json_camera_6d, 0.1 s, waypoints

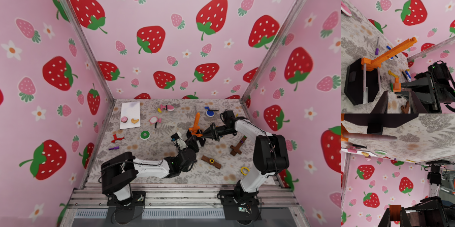R 194 132 837, -91 28 31, 9 85 -51, 13. L 120 140 777, 36 -61 71, 58 -45 -68, 29. Camera 886, -1 -63 -78
{"right": {"position": [0.194, 0.132, 0.837], "rotation": [0.407, 0.439, 0.801, 0.086, 0.855, -0.512], "gripper": 0.013}, "left": {"position": [0.120, 0.140, 0.777], "rotation": [-0.734, -0.652, -0.192, 0.578, -0.451, -0.681], "gripper": 0.029}}

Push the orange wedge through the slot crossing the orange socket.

{"right": {"position": [0.233, 0.115, 0.862], "rotation": [0.477, 0.423, 0.771, 0.083, 0.851, -0.518], "gripper": 0.000}, "left": {"position": [0.079, 0.138, 0.777], "rotation": [-0.637, -0.748, -0.184, 0.659, -0.406, -0.633], "gripper": 0.029}}
